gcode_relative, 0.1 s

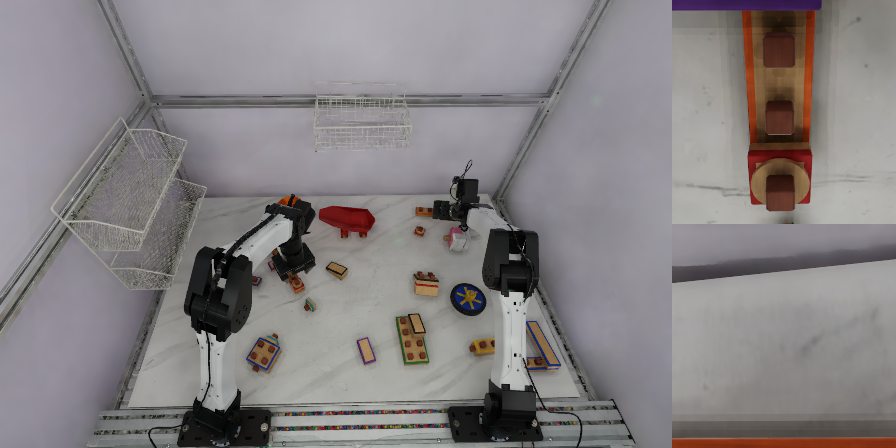R 652 -356 29, 70 -7 -71, -10 -99 0, 89. L 363 165 77, 0 0 -100, 50 -87 0, 55. Camera -127 62 878, 65 -1 -76, -2 -100 0

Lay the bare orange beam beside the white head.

T1 G91 G1 X0.0 Y0.0 Z0.0 A0.0 B0.0 C0.0 S47.6
T2 G91 G1 X0.0 Y0.0 Z0.0 A0.0 B0.0 C0.0 S55.3
